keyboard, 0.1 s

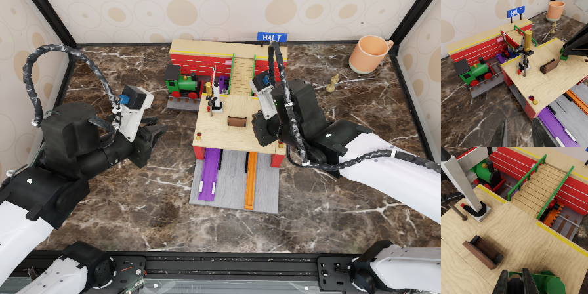R 79 546 346, -36 66 66, 87 -2 49, 15. L -147 481 285, 53 49 69, 78 3 -62, 26. Camera 702, -2 90 44, 100 3 0

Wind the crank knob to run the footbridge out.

R> s1 x3
